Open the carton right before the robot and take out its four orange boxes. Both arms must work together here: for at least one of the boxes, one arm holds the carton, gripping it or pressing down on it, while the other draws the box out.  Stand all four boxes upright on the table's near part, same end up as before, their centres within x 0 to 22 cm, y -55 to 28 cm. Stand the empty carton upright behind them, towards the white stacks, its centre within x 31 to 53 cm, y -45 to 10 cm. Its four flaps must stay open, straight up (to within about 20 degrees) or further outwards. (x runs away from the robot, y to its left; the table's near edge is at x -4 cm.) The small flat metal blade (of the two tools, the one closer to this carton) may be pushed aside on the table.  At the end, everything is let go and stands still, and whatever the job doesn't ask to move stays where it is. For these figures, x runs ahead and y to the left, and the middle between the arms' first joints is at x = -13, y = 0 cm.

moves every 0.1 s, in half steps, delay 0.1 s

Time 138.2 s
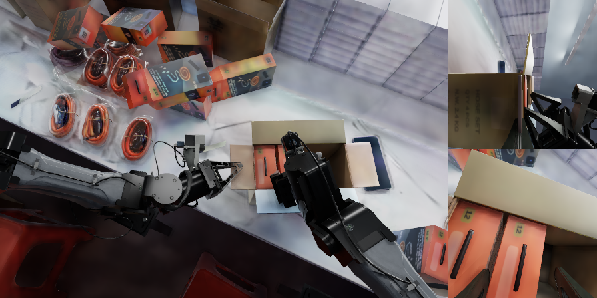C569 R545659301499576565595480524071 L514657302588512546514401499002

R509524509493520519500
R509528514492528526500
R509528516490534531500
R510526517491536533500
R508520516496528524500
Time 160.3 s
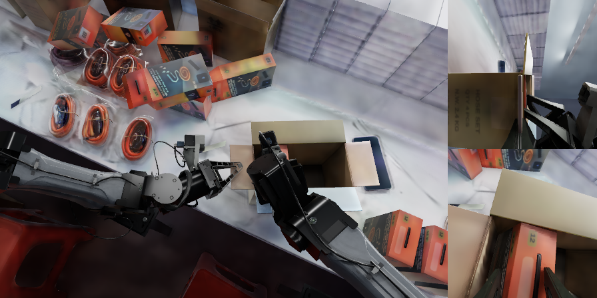C569 R533660303502574567594477523047 L514657302588512545514401499002

R488490492498482492500
R488490492497486495500
R488490492497486495500
R488490492498488496500
R489492494499490498500
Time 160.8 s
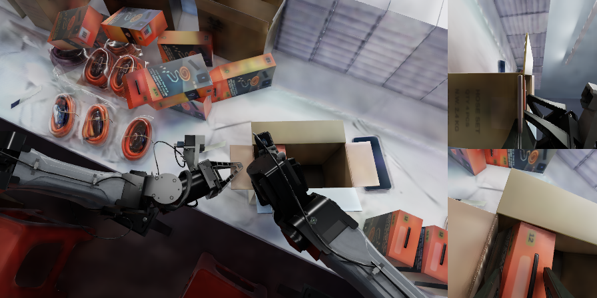C569 R533659303501575566592474528047 L514657301588512545514401499002

R491492495500494500500
R492494497
R495494498
R495496498
R496496500
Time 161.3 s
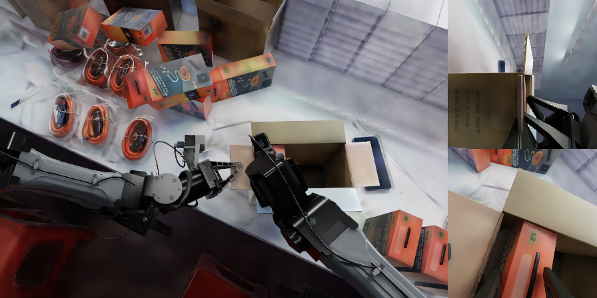C569 R532659302500575566591472531047 L514657301588512545514401499002

R497496499
R498496501
hold
hold
R501496502
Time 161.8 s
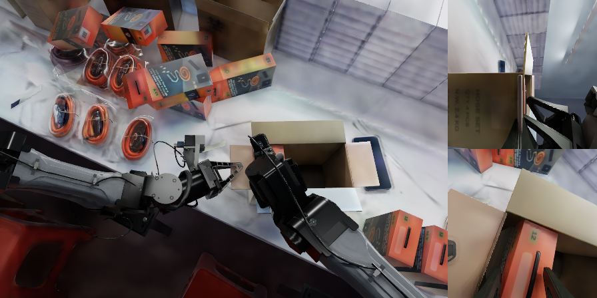C569 R531659302499575566591473532047 L514657302588512545514401499002

R501496502
R501496502
R501496502
R501496502
R504496500500506504525
R505496497500510509525
R508502498498512510512
R509512500496510511500
R508518503494512511500
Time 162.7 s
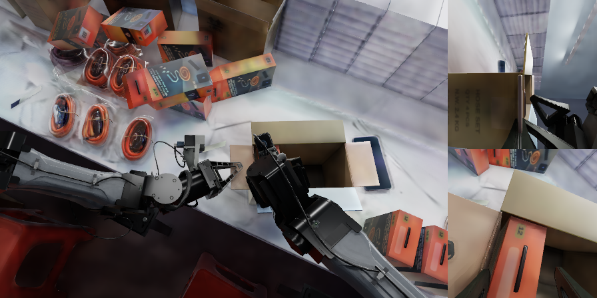C569 R532658301500575566593476527071 L514657302588512545514401499002

R509522505491516515500
R509522505492514512500
R507524510491520519500
R507528515492528526500
R506526517493534532500
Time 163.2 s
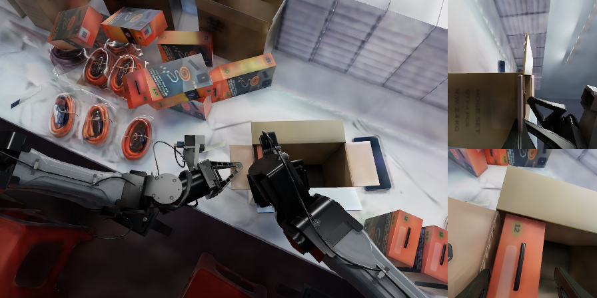C569 R533659301498577563597486520071 L514657302588512545514401499002

R507526519492536535500
R506524517494528525500
R503522516497520517500
R504520514497512508500
R505520515498510505500
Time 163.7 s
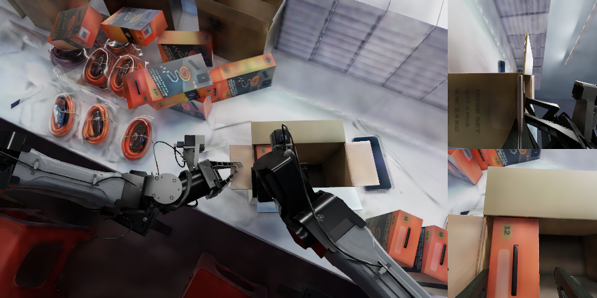C569 R533660301496579561600500507071 L514657302588512546514401499002

R505518515499508503500
R505518515499506503500
R503518512
R504516505
R503514503
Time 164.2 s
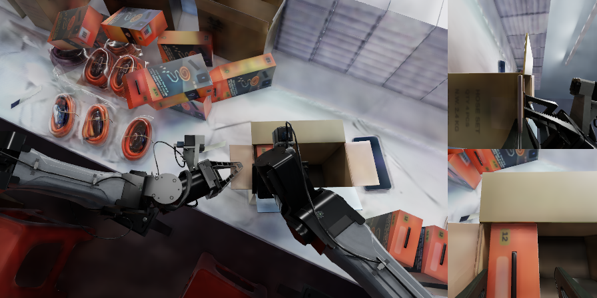C569 R534661303496578562600502504071 L514657302588512546514401499002

R503514501
R504512500
R504512498
R504510498
R501510497
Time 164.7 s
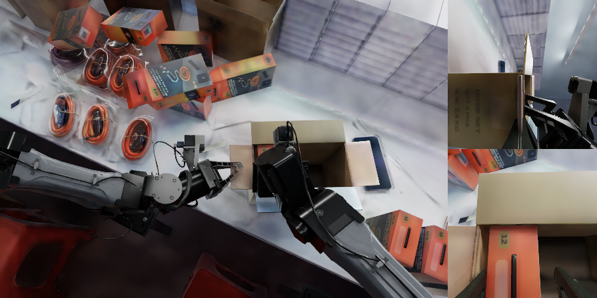C569 R534661303496578562600503503071 L514657302588512546514401499002

R501508497
R501508497
R501508497
R501508497
R501508497
R501508497
R501506497
R500506496
R500506496
R500506496
R498506496
R498504496
R498504496
R498504496
R498504496
R498504496
R498504496
R498504496
R498504496499500498460 L500512500
R498504496499500498460 L500524500
R506494499502502499460 L498530501
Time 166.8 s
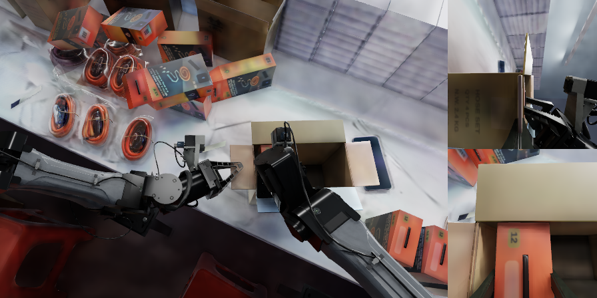C569 R533664303495580560600503504052 L514657302588510546512401499002

R506492499502502499460 L498534501
R498466510507502501460 L497532499499500507499
R493436519511502504490 L497532499500500509499
R491436519511502504490 L497530499501500511499
R490408522516502506490 L496530500501500511499
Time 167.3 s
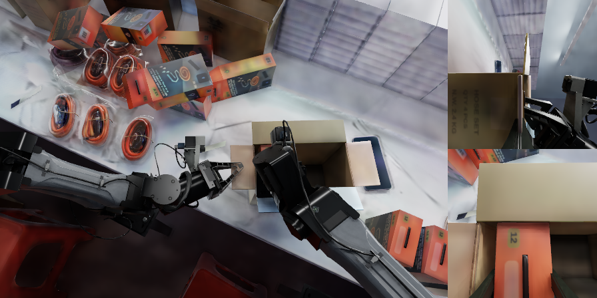C569 R533663303497581559600501504052 L515657302589507546509400499002

R490378522519502507490 L496528500500500509499
R489354525521502508490 L496528502500500509499
R488334527527502512490 L495526503500500509499
R487356530530502513490 L495526503500498509499
R489354529530502513490 L494526501500500509499
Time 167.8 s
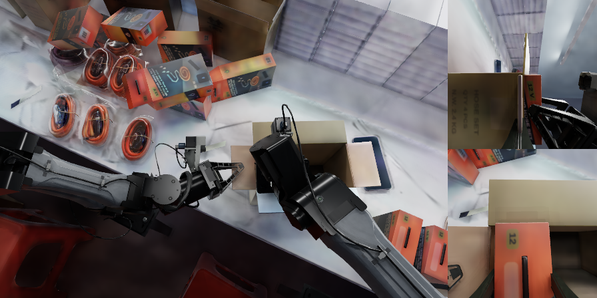C569 R533653303498583555600500504052 L515657302589507545509400499002

R494346529529504511490 L496526500500500509499
R496358528532504512490 L496524500500500509499
R496350528533504514490 L496524500500500509499
R496338526533504514490 L497524497500502509499
R496348526534504513490 L497524497500502509499
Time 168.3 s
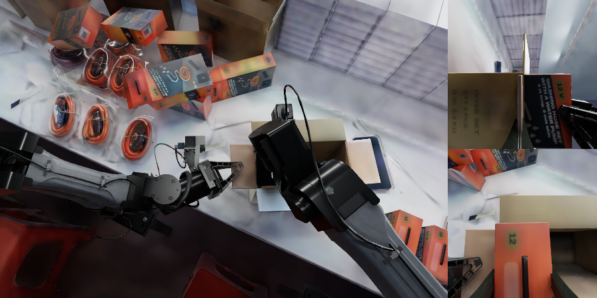C569 R532642304499584554600499504052 L515657302588507546509400499002

R498346525535504515490 L497524497500502509499
R499368522533504514490 L498524496500502509499
R503360516530504513490 L497524495500504509499
R507356510527504512490 L497524495500504509499
R507356506527504512490 L497524495499504507499
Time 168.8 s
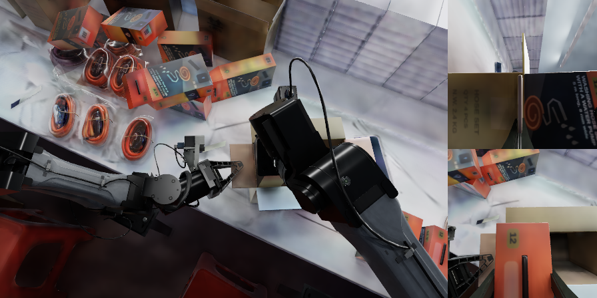C569 R531630305499584555600499504052 L514657302588507547509400499002

R509372505525504511490 L497524495499504507499
R516392501526504508490 L497524495500504509499
R520408500528504507490 L497524495500504509499
R525414497527504505490 L497524495499504507499
R529412496528504504490 L497524495499504507499
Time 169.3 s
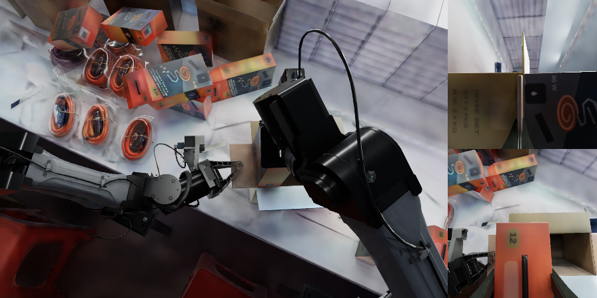C569 R531622305498583556600499504052 L514657302588507547509400499002

R531412497528504504490 L497524495500504509499
R531414497528504503490 L497524495500504509499
R535410495528504503490 L497524495499504507499
R532414498530504504490 L497524495499504507499
R529424502528506504490 L497524495500504509499
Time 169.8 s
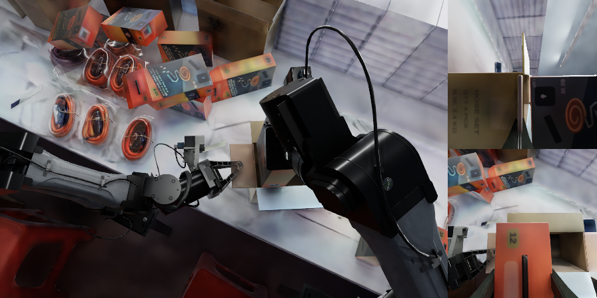C569 R532618304499582557600498505052 L514657302588507547509400499002

R527430501526506504490 L497524495500504509499
R527430501524506504490 L497524495500504509499
R527430501525506506490 L497524495499504507499
R525430502525506506490 L497524495499504507499
R522440499522504505490 L497524495500504509499
